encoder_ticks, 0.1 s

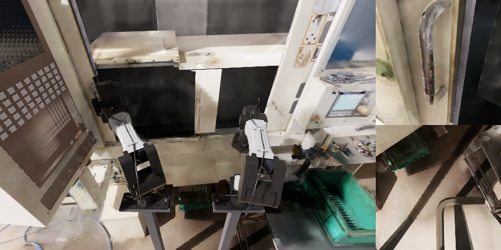R joints -11 51 46 -67 -1 15, 176 -227 280, 31 -5 -95, -42 -91 -9, 4. L joints 32 54 55 -17 -6 -2, 281 387 480, 77 59 -27, 61 -79 0, 44. Camera -405 5 903, 78 1 -63, 1 -100 -1
1927,2633,2576,1284,2042,2217,4,2408,2658,2676,1855,1983,2031,44

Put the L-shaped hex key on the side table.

1641,2594,2563,1244,1942,1871,0,2408,2658,2676,1855,1983,2031,44
